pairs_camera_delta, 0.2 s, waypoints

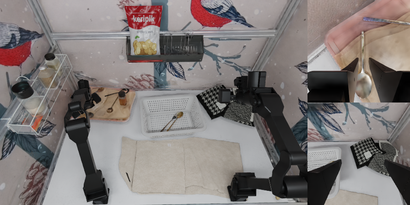R 372 -37 823, 0 -15 99, 100 0 0, 86. L -421 41 1089, -36 33 87, 66 -57 49, 20. Camera 899, 0 -65 -76

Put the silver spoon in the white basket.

R: position x=+0 y=+0 z=+0 rotation rx=+0.1 ry=+0.1 rz=+0.0 | L: position x=-1 y=+2 z=+5 rotation rx=+0.1 ry=+0.0 rz=-0.2 grip=-1
